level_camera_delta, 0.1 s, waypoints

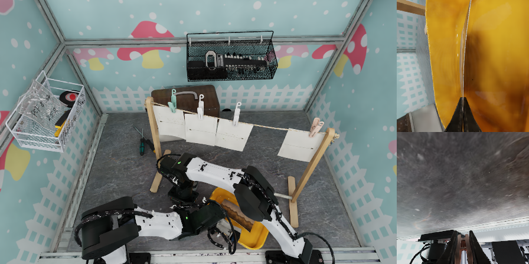R -71 873 288, -16 91 -38, 91 -2 -42, 18. L 98 869 278, 61 66 45, -39 74 -55, 2. Camera 930, 0 79 61, 100 0 0

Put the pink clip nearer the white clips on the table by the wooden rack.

R506530492498496497494 L502496498500502499498
